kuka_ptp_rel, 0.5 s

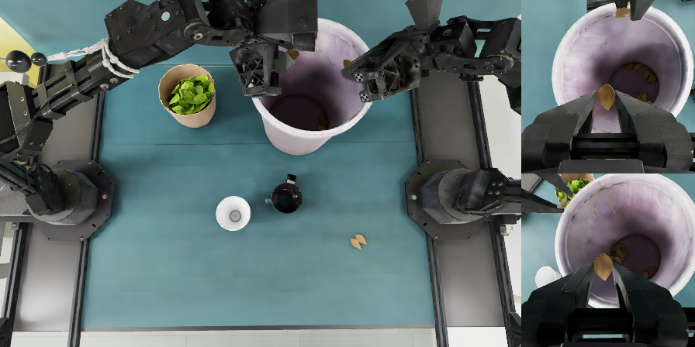R joints -27 -23 8 0 63 25, 163 -147 367, 31 60 -74, 67 -69 -28, 18. L joints 20 14 -35 0 68 25, 189 -47 368, 23 -62 -75, -96 -1 -29, 17. Camera -117 5 848, 22 -1 -98, 0 -100 1

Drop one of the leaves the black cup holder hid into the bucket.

R: PTP_REL {A1 2.22, A2 -2.28, A3 2.91, A4 0.32, A5 1.96, A6 -2.72}
R: GRIP(53.9)
L: PTP_REL {A1 -0.10, A2 -1.83, A3 2.45, A4 -0.36, A5 -0.78, A6 -1.23}
L: GRIP(64.2)
